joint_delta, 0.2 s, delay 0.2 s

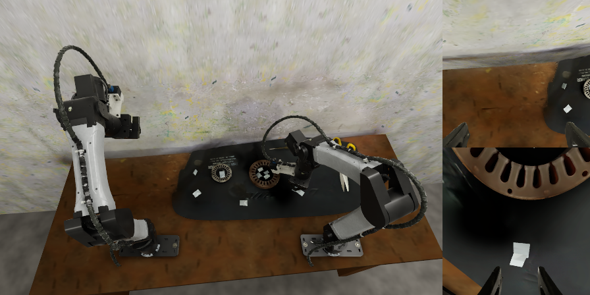R joints 24 86 51 -56 0 -41, 211 -219 50, -2 -1 -100, 90 -43 -2, 38. L joints 14 77 99 -85 5 12, 270 358 310, 47 2 -88, 1 -100 -1, 93. Camera -200 49 929, 55 1 -84, 0 -100 -2

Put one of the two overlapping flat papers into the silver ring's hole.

R493493488519498521499
